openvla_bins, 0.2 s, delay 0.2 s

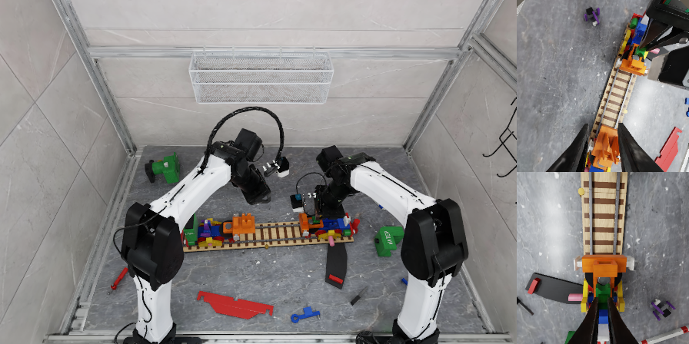R 184 133 893, -23 61 76, -10 -79 61, 12. L 17 67 858, 44 44 78, 39 69 -61, 36. Camera 888, 1 -64 -77

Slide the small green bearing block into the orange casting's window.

128 128 128 128 128 128 0 128 128 128 128 128 128 95
